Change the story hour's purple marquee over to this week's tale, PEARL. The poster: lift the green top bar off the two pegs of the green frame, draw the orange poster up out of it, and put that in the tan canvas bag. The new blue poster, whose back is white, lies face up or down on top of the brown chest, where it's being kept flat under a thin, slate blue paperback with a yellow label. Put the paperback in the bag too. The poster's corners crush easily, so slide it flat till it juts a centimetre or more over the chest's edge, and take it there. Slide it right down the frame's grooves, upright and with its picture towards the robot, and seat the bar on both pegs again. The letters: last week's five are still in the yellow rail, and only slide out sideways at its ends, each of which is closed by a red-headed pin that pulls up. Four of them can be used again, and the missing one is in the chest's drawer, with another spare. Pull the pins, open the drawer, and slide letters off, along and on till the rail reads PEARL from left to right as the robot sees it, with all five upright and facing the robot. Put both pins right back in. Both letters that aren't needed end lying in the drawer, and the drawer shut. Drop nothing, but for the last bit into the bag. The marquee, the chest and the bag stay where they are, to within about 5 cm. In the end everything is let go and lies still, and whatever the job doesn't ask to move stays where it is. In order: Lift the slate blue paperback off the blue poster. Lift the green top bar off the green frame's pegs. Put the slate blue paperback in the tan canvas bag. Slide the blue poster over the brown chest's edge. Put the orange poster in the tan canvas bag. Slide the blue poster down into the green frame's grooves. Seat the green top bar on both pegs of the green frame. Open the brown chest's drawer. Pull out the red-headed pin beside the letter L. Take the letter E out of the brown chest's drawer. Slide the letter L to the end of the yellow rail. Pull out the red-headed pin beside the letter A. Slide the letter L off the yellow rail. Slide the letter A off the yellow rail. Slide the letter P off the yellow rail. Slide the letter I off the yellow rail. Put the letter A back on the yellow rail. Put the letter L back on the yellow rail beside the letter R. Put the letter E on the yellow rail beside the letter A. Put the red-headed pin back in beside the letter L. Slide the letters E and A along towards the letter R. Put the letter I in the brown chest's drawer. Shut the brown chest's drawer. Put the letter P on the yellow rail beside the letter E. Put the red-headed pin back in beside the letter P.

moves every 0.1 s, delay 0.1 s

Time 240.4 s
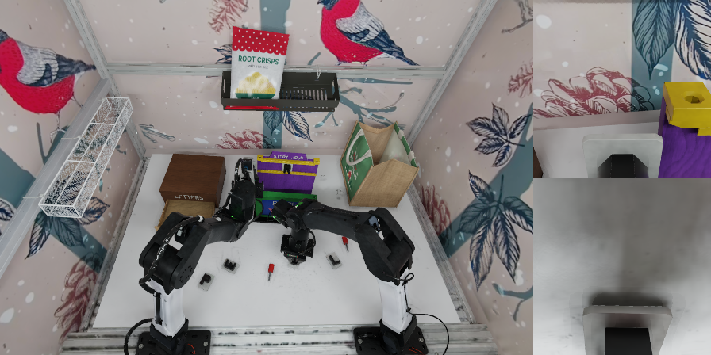C551 R527724343497598478599499483017 L488681408505514599600500495023

L495499502
L495499502
L497500501
hold
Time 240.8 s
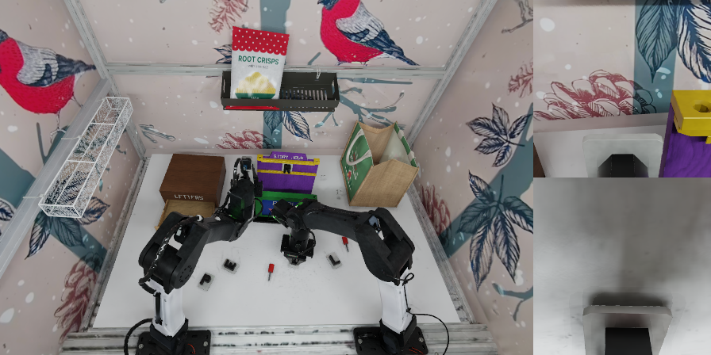C551 R527724343497598478599499483017 L487680409504514599600500496023

hold
hold
R500500501501500500517 L502502500
R500500501501500500517 L503502502
